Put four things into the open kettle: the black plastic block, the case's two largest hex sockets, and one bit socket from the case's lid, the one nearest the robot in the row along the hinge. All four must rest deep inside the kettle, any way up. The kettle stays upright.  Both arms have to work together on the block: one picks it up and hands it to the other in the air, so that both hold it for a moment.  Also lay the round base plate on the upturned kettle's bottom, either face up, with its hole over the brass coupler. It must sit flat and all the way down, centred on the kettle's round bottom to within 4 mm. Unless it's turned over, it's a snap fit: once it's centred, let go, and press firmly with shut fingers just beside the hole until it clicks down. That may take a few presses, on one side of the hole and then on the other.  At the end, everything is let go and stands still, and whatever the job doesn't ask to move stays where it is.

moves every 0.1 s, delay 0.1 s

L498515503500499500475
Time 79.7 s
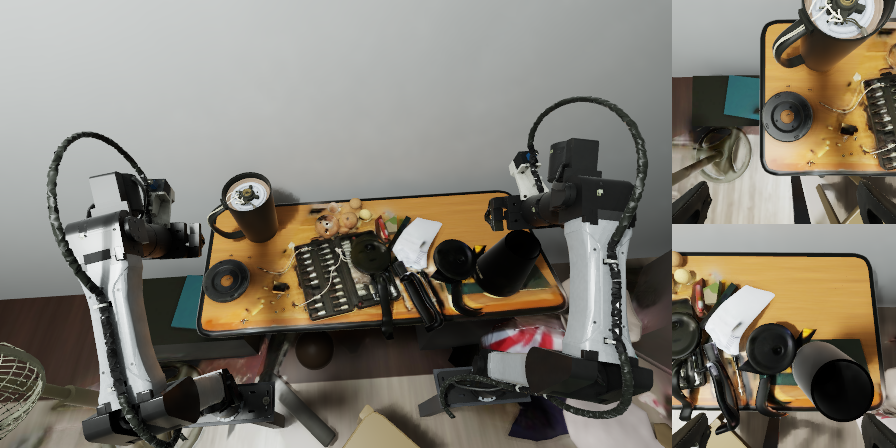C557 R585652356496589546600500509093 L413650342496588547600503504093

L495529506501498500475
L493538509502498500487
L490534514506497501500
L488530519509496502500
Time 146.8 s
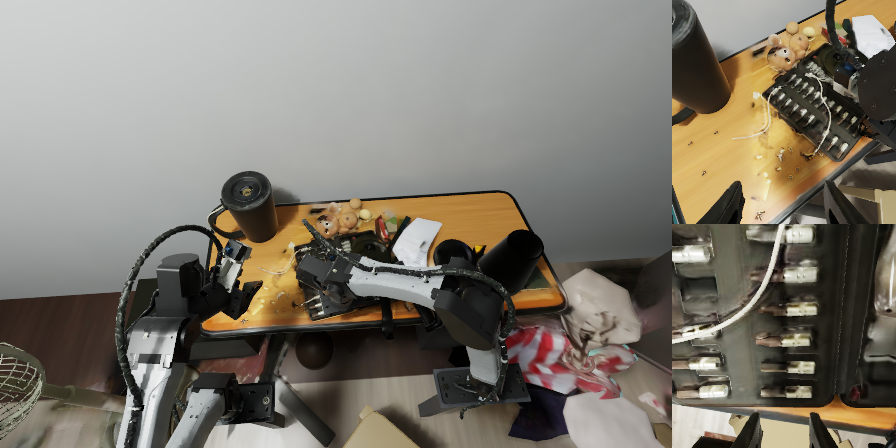C557 R496718331498599510596499526031 L447669330539565565585502447052

hold
hold
R502504499501500500515
R503508499501499500514
R503511499501499500508
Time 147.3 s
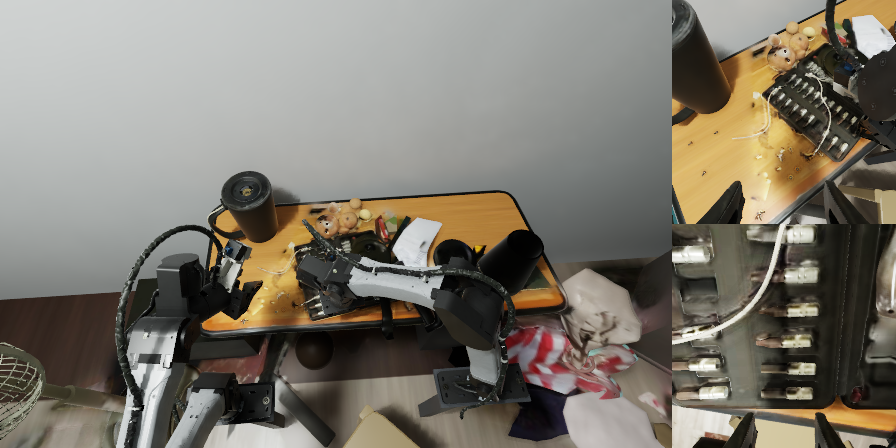C557 R496719331498599511596499526041 L447669330539565565585502447052

R500509501
R498508502
R497508503
R497509502
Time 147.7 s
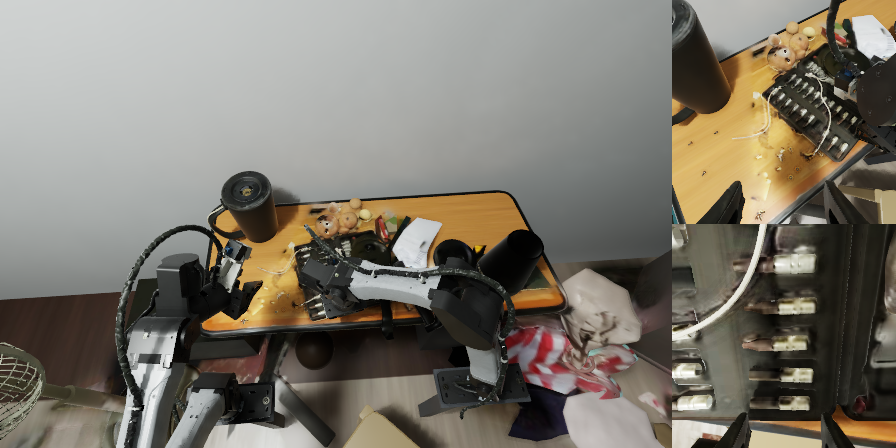C557 R497723331498599511596499526045 L447669330539565565585502447052

R497509503
R497508502
R498505502
R499502502
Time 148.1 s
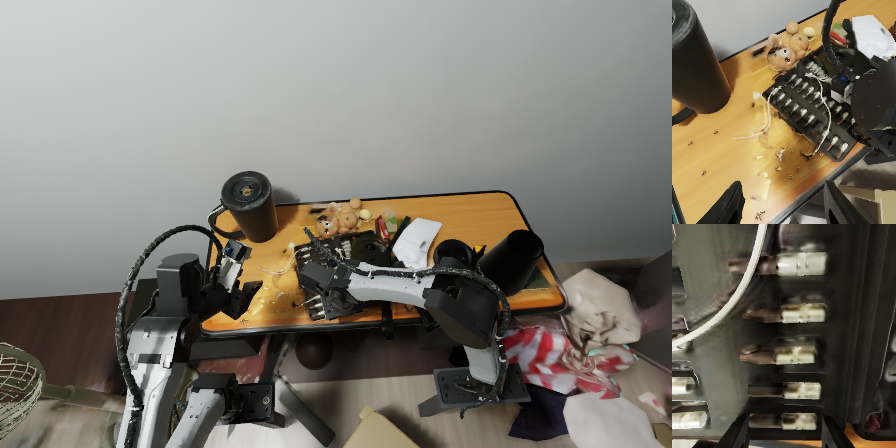C557 R497725331498599510596499526045 L447669330539565565585502447052

R499501502
R499501502
R499501501
hold
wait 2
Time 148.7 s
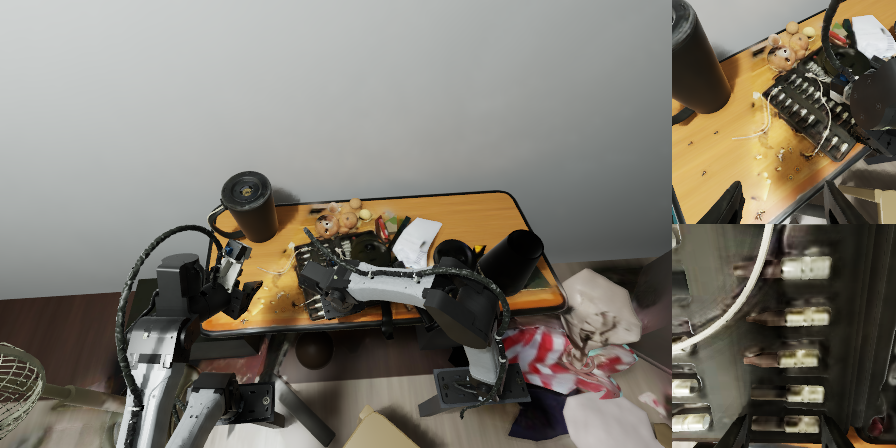C557 R496725331497599511596500527045 L447669330539565565585502447052

R501501501500500499460
R501501501500500499460
R501501500500500499465
R501501500500500499465
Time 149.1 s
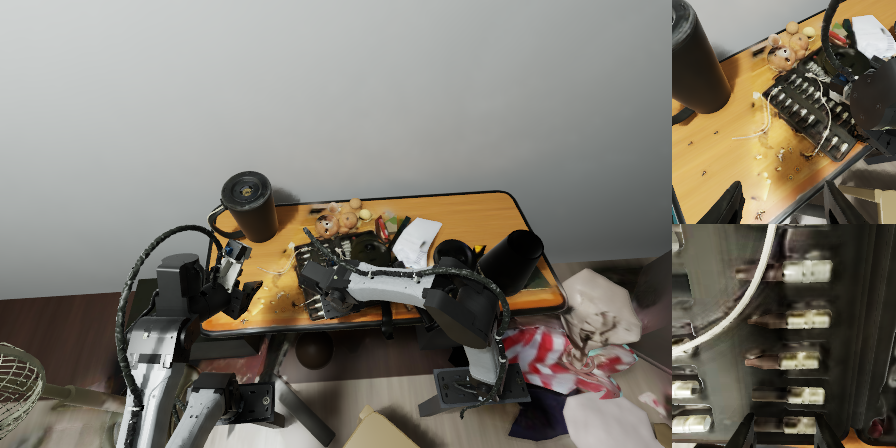C557 R496725331497599511596500527036 L447669330539565565585502447052

R501501499499500499465
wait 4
R501481501501500501490
R502461501503500501490
R509450503503501501490
R512441505504501503490
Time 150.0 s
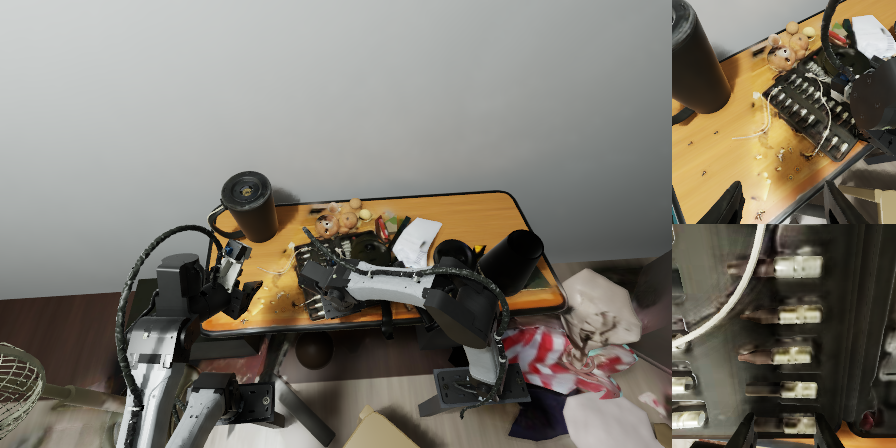C557 R497723331500599511596497527036 L447669330539565565585502447052

R523443507504502505490
R533449509503503504490
R535459509502504503490
R540467507501504501490
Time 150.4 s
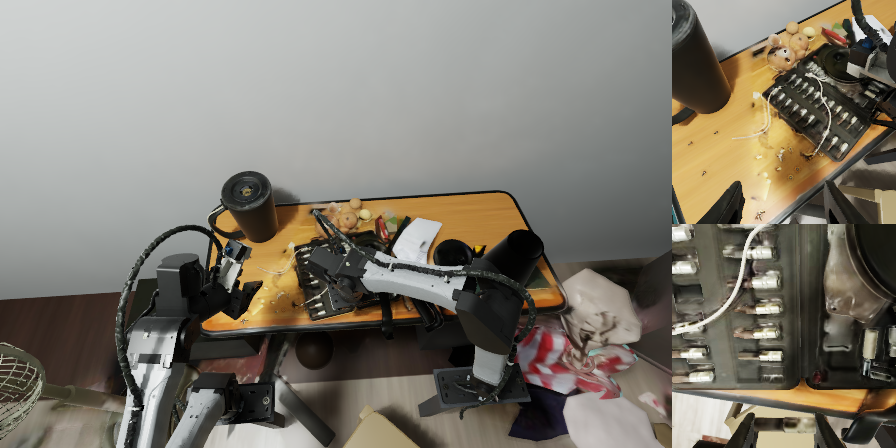C557 R504709334498599514597499524036 L447669330539565565585502447052

R542471505501503501490
R544470505501502502490
R532474504502501503490
R530474503502501503490
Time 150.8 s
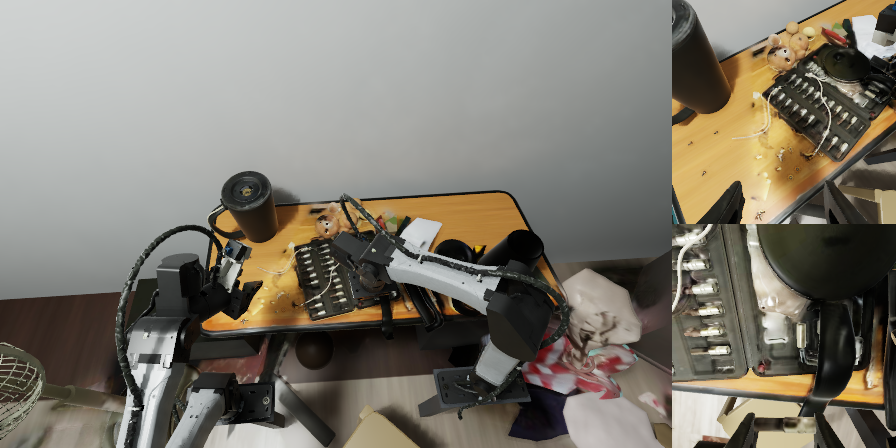C557 R517704337500599514598498519036 L447669330539565565585502447052

R532475503501501503490
R540473504501502502490
R531475502501502503490
R530475500501501503490
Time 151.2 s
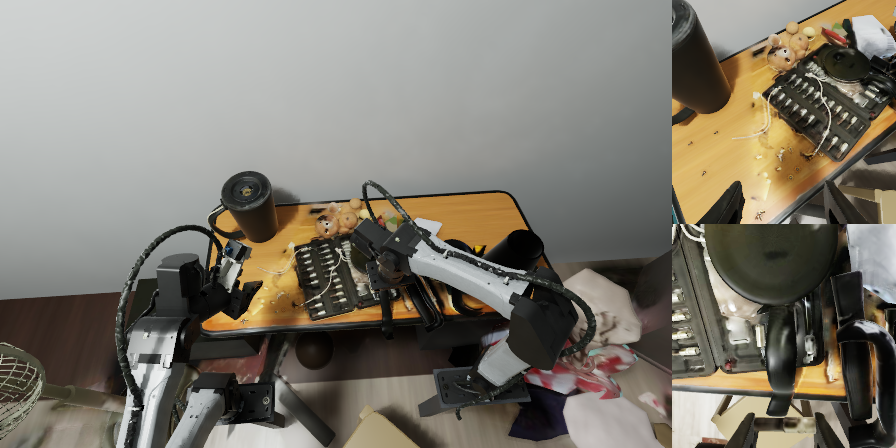C557 R526700340500599514599497516036 L447669330539565565585502447052

R532476500500500503490
R540474501500501503490
R531477500501501504490
R529477497501500503490
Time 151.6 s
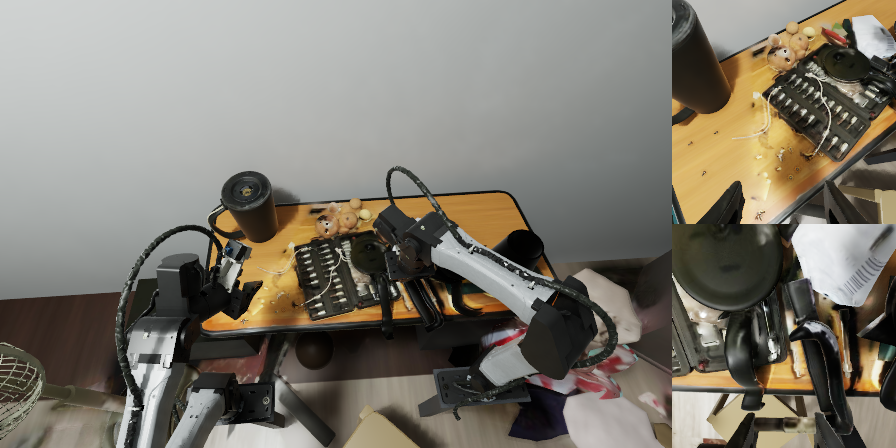C557 R538694343501599515599497511036 L447669330539565565585502447052

R530478497500499503490
R537475500500501503490
R528477500501501504490
R525474500503499505490
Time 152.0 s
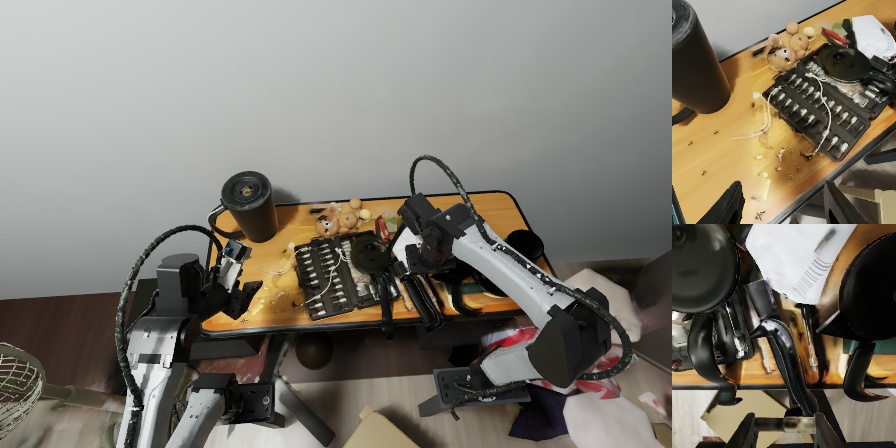C557 R548691344503599512600496509036 L447669330539565565585502447052

R526471502504499505490
R533467505504500505490
R524471503504500505490
R523472501504499505490
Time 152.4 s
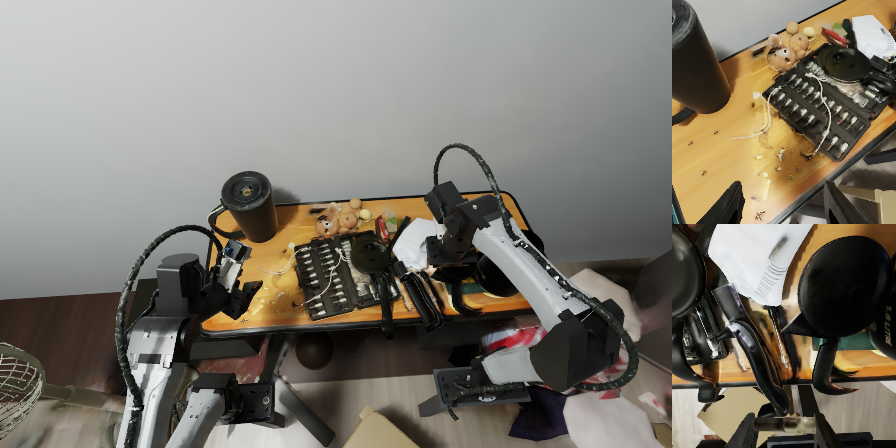C557 R558687347503599512600496505036 L447669330539565565585502447052

R525472500504499504490
R533468503504500504490
R523472502505499504490
R522473501505498504490
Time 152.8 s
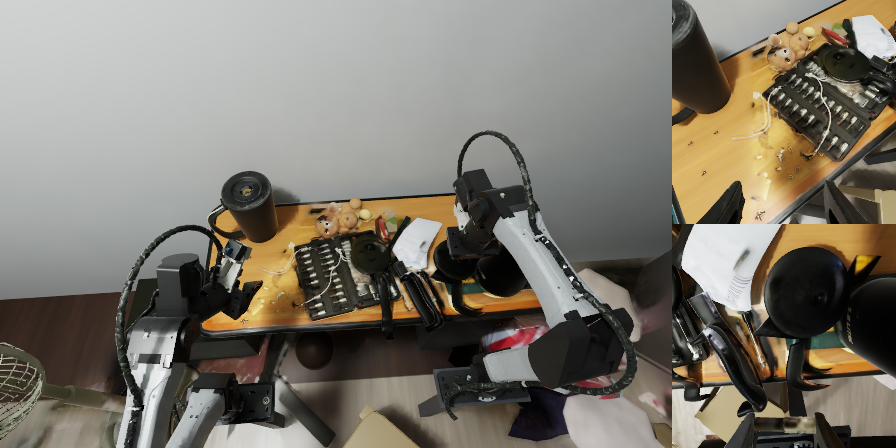C557 R569682349503599512600496501036 L447669330539565565585502447052

R524475501503498504490
R532471504504500504490
R523477503504500503490
R521481502503499503490
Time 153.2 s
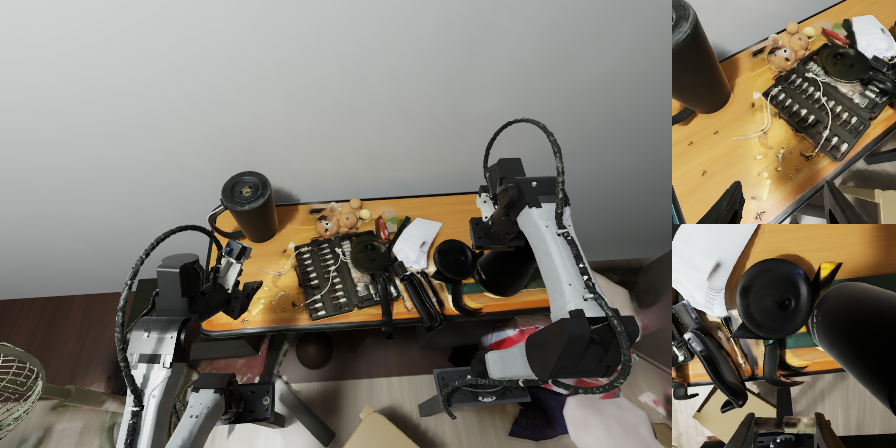C557 R582676352504599513600497497036 L447669330539565565585502447052

R523481502502499503490
R533478506503501503490
R523481504504500503490
R521485503504499503490
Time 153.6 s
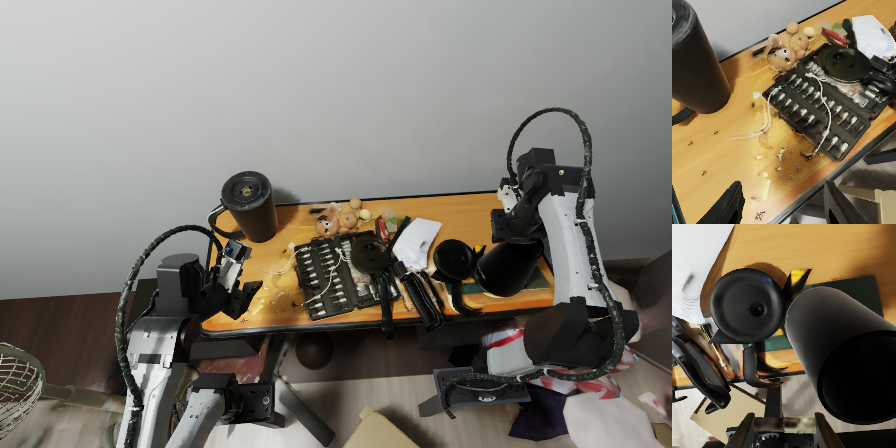C557 R591673353504599512600497495036 L447669330539565565585502447052

R523487503503500503490
R531487507503502503490
R529489507504503502490
R519492505504501502490
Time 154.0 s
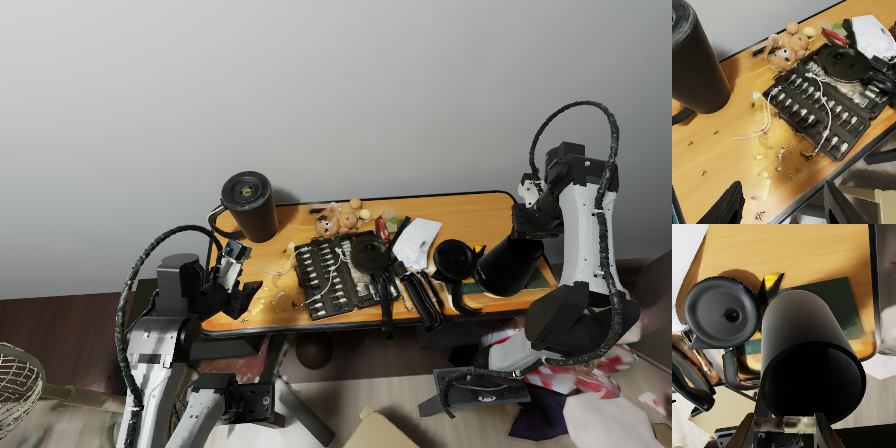C557 R602672355504599510600497491036 L447669330539565565585502447052

R509495502504500502490
R505496503504499502490
R502503504503499503490
R501508503501500503490
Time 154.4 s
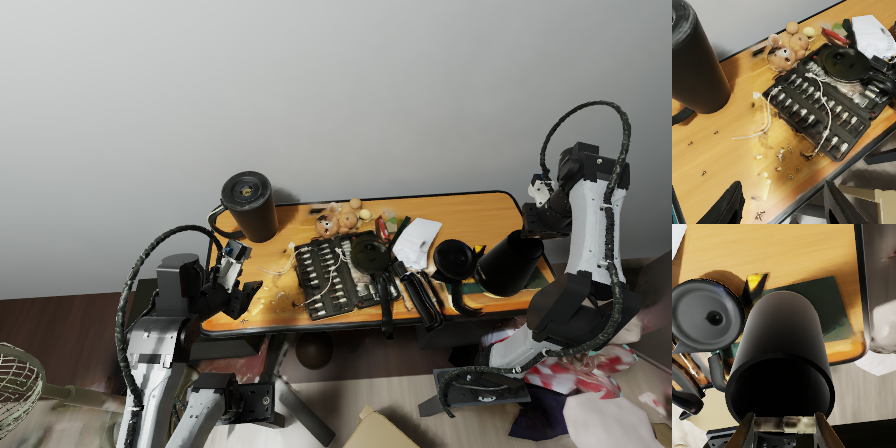C557 R607675355503600507599497490036 L447669330539565565585502447052

R498507503502500503490
R496508501502500502490
R496506501502500502490
R496505501
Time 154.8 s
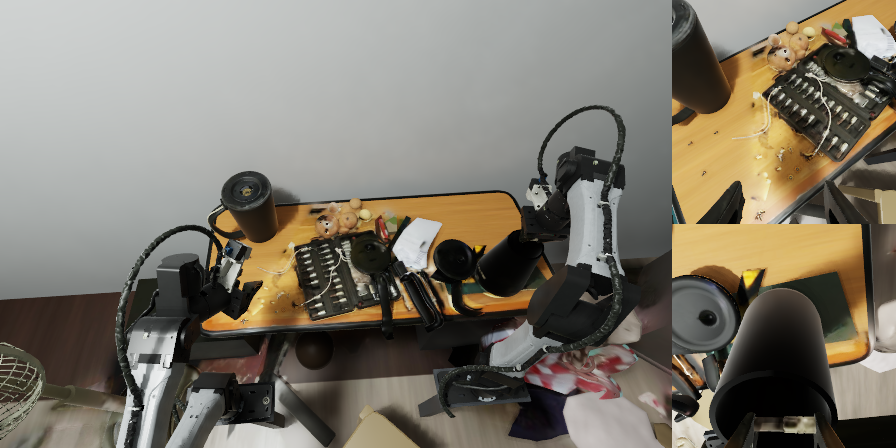C557 R608679355502600504599498490036 L447669330539565565585502447052

R497503502503500501490
R496503501
R497503501503500501490
R497503501
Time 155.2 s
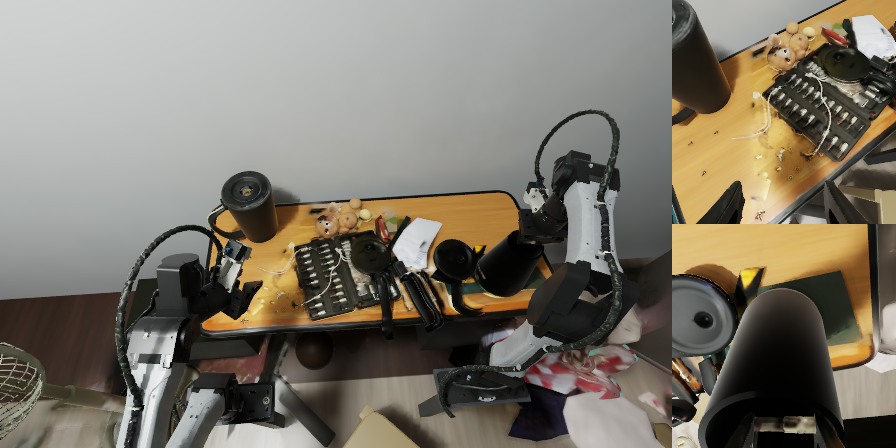C557 R608682356502600503599499490036 L447669330539565565585502447052

R497501501502500501490
R497499501
R497496501503500501490
R497495501504500501490
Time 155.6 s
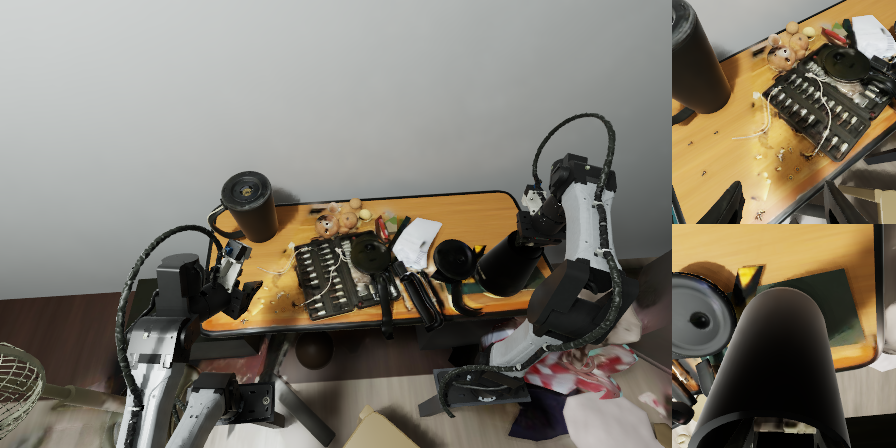C557 R608684356501600501599499490036 L447669330539565565585502447052

R496494500504500501490
R496494500504500501490
R496493500503500501490
R497493500504500500490
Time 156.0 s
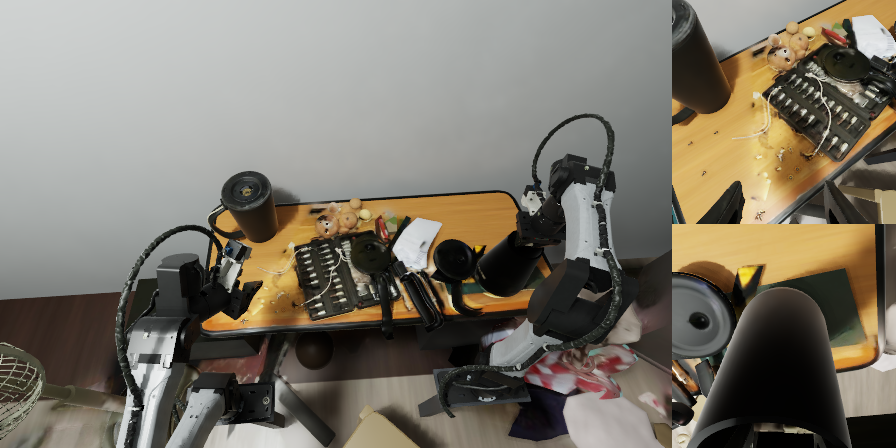C557 R608685356501600501599499490036 L447669330539565565585502447052

R497493500503500500490
R498494500
R498497500
hold
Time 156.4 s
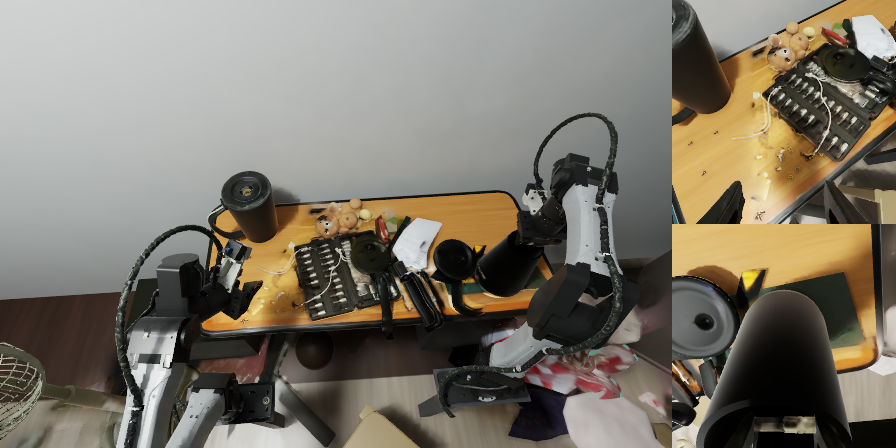C557 R607683356501600504599499490036 L447669330539565565585502447052

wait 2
R500500500500500500514
R500500500500500500507
R500500500500500500506
hold
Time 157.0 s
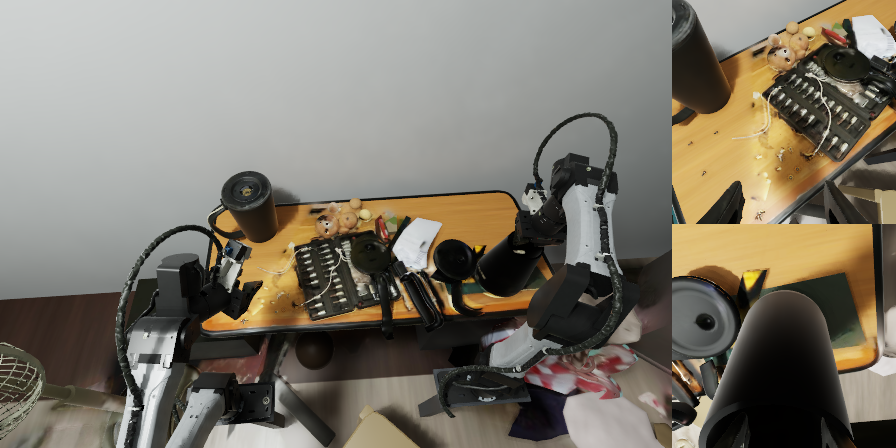C557 R607683356501600504600499490044 L447669330539565565585502447052

hold
hold
hold
hold
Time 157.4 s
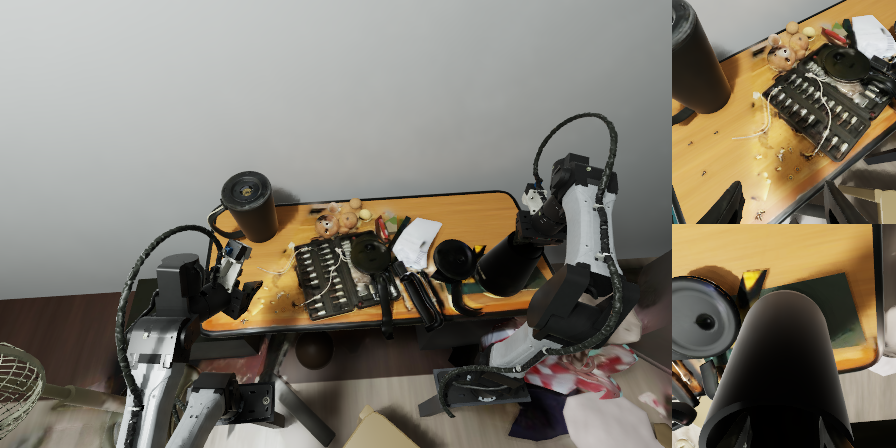C557 R607683356501600504600499490043 L447669330539565565585502447052

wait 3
R500481501504500500500
R500463501509500499500
R500446502513500499500
R500439499515501499500
R499459496509500500500
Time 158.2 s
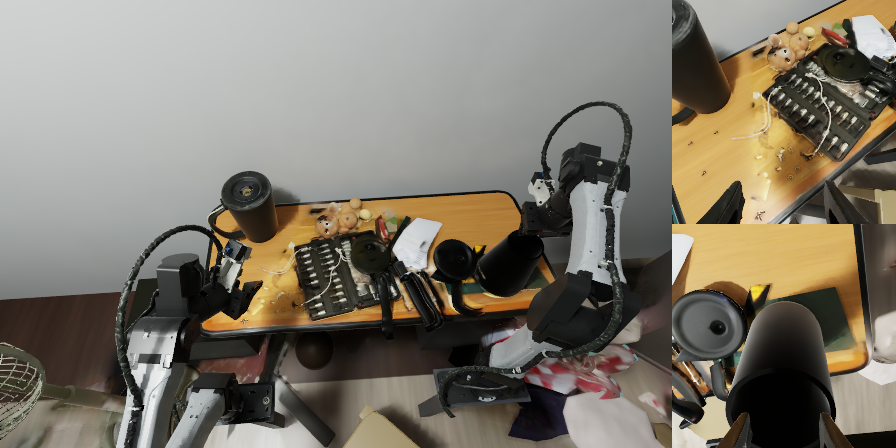C557 R607669358503598517600499490043 L447669330539565565585502447052

R500481494503500501500
R500499494
R502503497
R503502500
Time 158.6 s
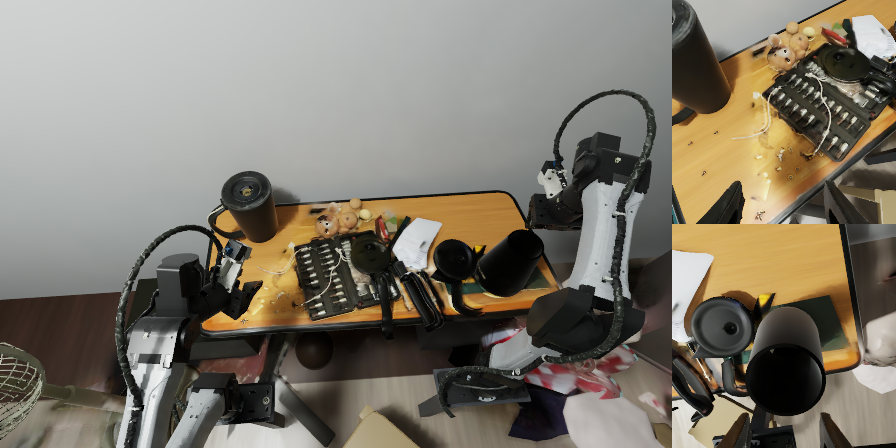C557 R606664356502598520600500490043 L447669330539565565585502447052

R503502501
R503502501
R502502502
R502502502
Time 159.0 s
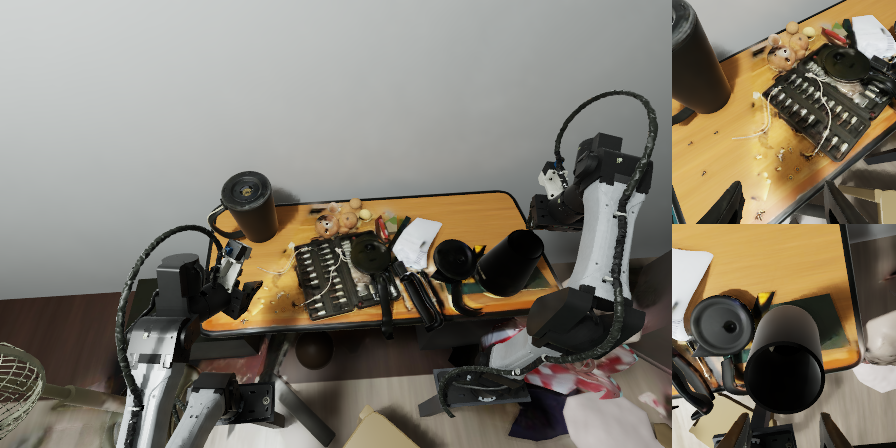C557 R606664356502598519600500490043 L447669330539565565585502447052

R501501502
hold
hold
hold
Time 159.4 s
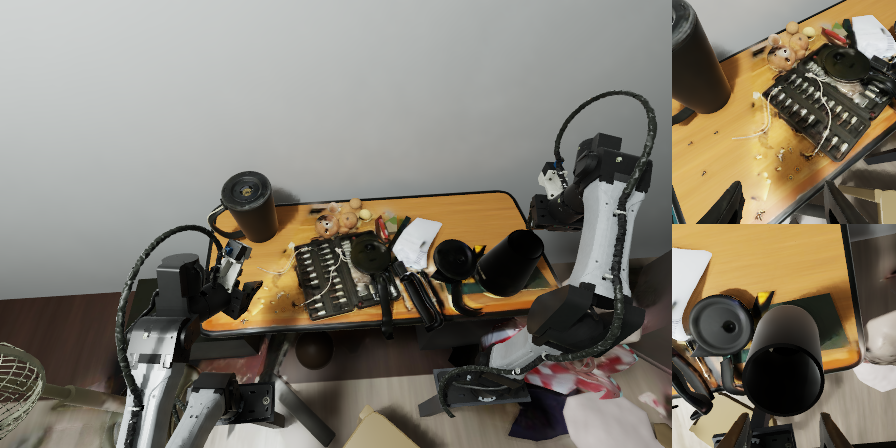C557 R606665356502598519600500490043 L447669330539565565585502447052

hold
hold
hold
hold
